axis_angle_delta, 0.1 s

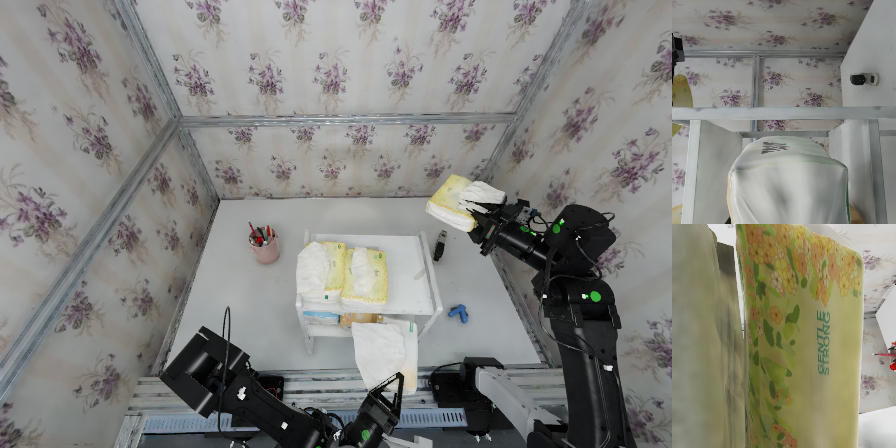R 251 -204 467, 78 62 -8, -12 2 -99, 22. L -24 -63 242, 75 -66 0, 0 0 -100, 37. Camera -131 69 876, 64 -2 -77, -2 -100 1

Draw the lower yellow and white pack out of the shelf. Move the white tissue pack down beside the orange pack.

right position: -1.2 1.0 1.9; rotation: -0.09 -0.79 0.61 7.1; gripper: 0.0
left position: -0.6 -0.5 -0.5; rotation: 0.48 -0.31 -0.82 1.9; gripper: 0.0
